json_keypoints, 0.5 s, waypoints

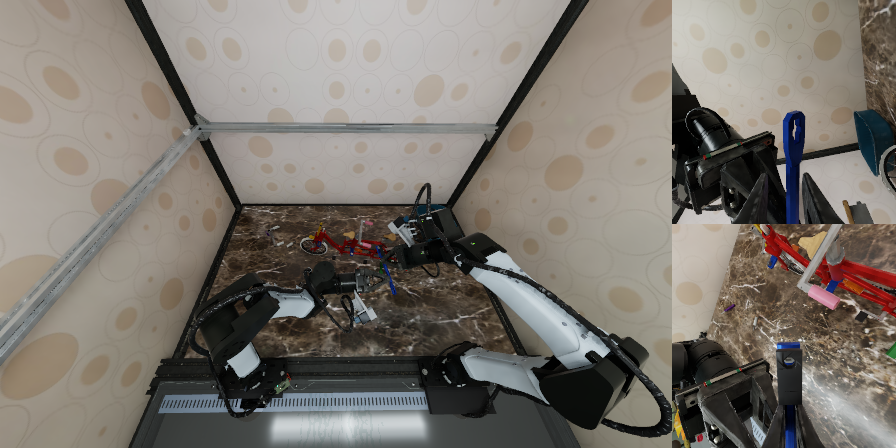R 260 -96 251, 23 68 -69, 41 -72 -56, 9. L 208 -90 230, 5 -99 9, 36 -7 -93, 25. Camera -55 63 793, 65 -1 -76, -1 -100 1
{"right": {"points": [231.5, -177.9, 334.1, 253.8, -85.8, 259.1, 265.6, -106.3, 242.9]}, "left": {"points": [202.3, 29.8, 218.8, 216.2, -91.2, 209.2, 199.8, -88.0, 250.9]}}

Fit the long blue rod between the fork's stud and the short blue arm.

{"right": {"points": [231.5, -177.7, 334.3, 255.6, -88.9, 256.7, 263.8, -103.2, 245.4]}, "left": {"points": [203.6, 20.9, 216.4, 220.2, -99.5, 204.8, 204.7, -97.4, 246.2]}}
